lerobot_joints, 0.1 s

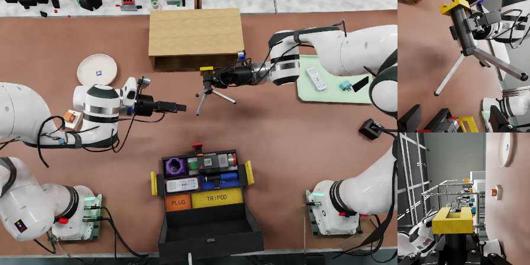R joints 10 28 19 -122 103 106 -62, 433 -19 246, -14 99 0, 0 0 -100, 27. L joints -53 -7 9 -150 -114 138 73, 315 76 241, 6 -91 -41, -32 -41 85, 90. Camera -57 17 1048, 33 0 -94, -2 -100 0
{"right_j1.pos": 9.9, "right_j2.pos": 27.7, "right_j3.pos": 18.8, "right_j4.pos": -121.8, "right_j5.pos": 102.7, "right_j6.pos": 106.4, "right_j7.pos": -62.0, "right_grip.pos": 30, "left_j1.pos": -52.8, "left_j2.pos": -6.7, "left_j3.pos": 8.9, "left_j4.pos": -150.1, "left_j5.pos": -114.1, "left_j6.pos": 137.7, "left_j7.pos": 72.9, "left_grip.pos": 100}

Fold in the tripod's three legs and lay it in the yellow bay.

{"right_j1.pos": 9.9, "right_j2.pos": 27.7, "right_j3.pos": 18.8, "right_j4.pos": -121.8, "right_j5.pos": 102.7, "right_j6.pos": 106.4, "right_j7.pos": -62.0, "right_grip.pos": 0, "left_j1.pos": -50.1, "left_j2.pos": 0.3, "left_j3.pos": 12.6, "left_j4.pos": -148.3, "left_j5.pos": -118.9, "left_j6.pos": 122.4, "left_j7.pos": 72.3, "left_grip.pos": 100}
